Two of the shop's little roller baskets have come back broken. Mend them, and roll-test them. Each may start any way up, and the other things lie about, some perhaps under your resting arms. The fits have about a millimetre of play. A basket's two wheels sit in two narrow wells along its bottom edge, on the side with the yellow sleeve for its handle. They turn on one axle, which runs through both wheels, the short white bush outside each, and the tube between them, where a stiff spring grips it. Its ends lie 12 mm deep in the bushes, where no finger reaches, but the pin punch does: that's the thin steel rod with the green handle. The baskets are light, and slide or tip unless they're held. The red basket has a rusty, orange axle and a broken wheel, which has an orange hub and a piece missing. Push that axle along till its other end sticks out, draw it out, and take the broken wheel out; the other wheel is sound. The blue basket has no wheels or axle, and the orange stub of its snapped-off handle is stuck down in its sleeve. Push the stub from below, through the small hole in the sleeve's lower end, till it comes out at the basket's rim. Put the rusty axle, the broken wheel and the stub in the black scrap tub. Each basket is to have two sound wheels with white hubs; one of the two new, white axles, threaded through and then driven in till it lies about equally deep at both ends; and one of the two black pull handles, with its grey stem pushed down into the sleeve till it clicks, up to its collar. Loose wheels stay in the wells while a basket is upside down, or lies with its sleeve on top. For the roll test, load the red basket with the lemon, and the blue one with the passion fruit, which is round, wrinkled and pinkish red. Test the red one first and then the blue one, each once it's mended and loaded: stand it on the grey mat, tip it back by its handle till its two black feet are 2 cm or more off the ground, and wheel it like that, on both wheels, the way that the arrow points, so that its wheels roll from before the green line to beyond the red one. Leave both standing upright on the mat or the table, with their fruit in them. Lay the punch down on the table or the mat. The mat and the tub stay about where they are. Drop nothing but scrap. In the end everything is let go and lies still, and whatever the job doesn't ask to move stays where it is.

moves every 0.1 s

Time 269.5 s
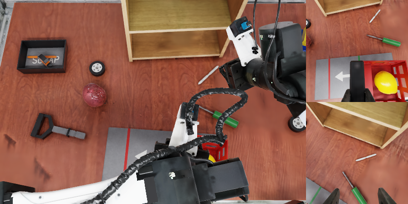C568 R545652338473576559591500542050 L512651290505578563599505486018

L505485506509493494490
L506485506509494494490
L506486507509495494490
L507485507509495494490
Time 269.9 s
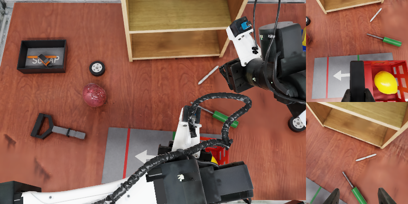C568 R545652338473576559591500542050 L513654289504578563599505488018

L507485507509495494490
L508484507509495494490
L506482507509496494490
L505479508510496493490
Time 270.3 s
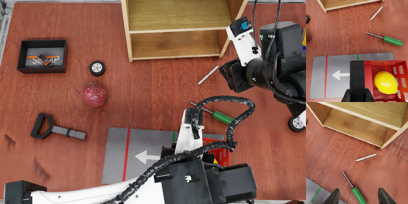C568 R545652338473576559591500542050 L514656289502578563599506490018

L503477508510496493490
L503477508510496493490
L503477508509497493490
L503477508509497494490
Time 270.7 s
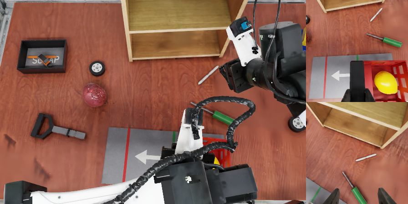C568 R545652338473576559591500542050 L515655289503577564599505490018

L502479508509497494490
L501483507507497496490
L498489505505498498490
L498493503503499499490
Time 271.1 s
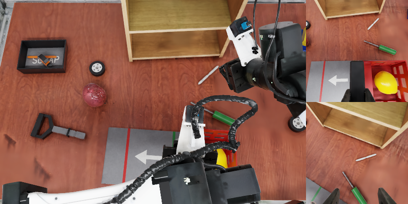C568 R545652338473576559591500542050 L516651291505573568600501493018

L497496501
L498498500
L498499500
L498499499
L498499499
L498499499
L498499499
L498499499
hold
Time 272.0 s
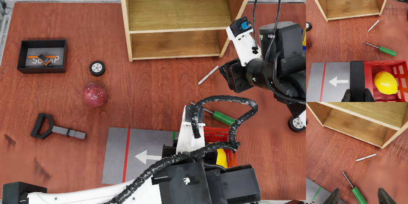C568 R545652338473576559591500542050 L516650291504572569600501493018

hold
hold
hold
L500502500
